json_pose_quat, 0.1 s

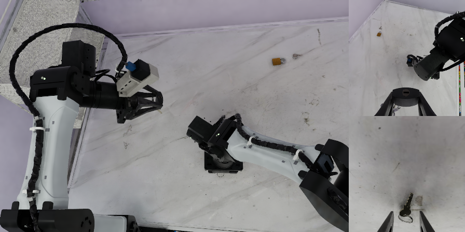R 217 59 19, -3 12 -99, 5 -99 -12, 34. L 297 194 299, 22 -75 -62, -95 -30 1, 32. Camera 1 2 848, 41 23 -88, 10 -97 -21
{"right": {"position": [0.217, 0.059, 0.019], "rotation": [0.061, -0.998, -0.028, 0.012], "gripper": 0.034}, "left": {"position": [0.297, 0.194, 0.299], "rotation": [0.264, 0.726, -0.531, 0.348], "gripper": 0.032}}

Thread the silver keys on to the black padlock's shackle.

{"right": {"position": [0.217, 0.060, 0.015], "gripper": 0.026}, "left": {"rotation": [0.264, 0.727, -0.530, 0.348], "gripper": 0.000}}
